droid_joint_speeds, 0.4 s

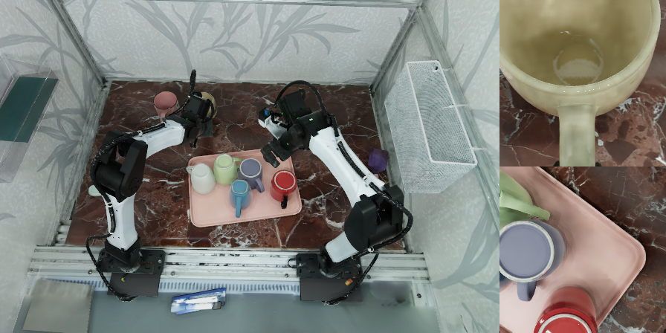R joints 25 89 81 -59 -6 -20, 314 -139 197, 29 25 -93, 71 -71 3, 96. L joints -24 116 78 -15 -16 -22, 477 127 73, 62 -2 -78, 1 -100 4, 17. Camera -163 -46 989, 46 -1 -89, 2 -100 2

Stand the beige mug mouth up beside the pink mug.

[0.04, 0.10, 0.06, -0.33, 0.09, 0.32, 0.00, 0.00, 0.03, -0.04, -0.06, 0.04, 0.01, 1.00]
